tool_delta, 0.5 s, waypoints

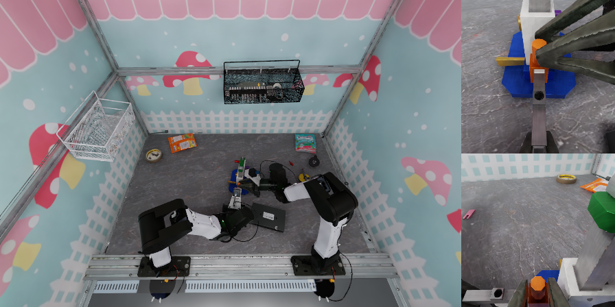R 51 791 451, -95 26 17, 17 -2 99, 19. L 29 829 381, 15 50 85, 98 0 -18, 10. Camera 876, 0 78 63, 100 0 0

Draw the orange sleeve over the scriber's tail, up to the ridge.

R500501499499500499481 L500500500500499500490
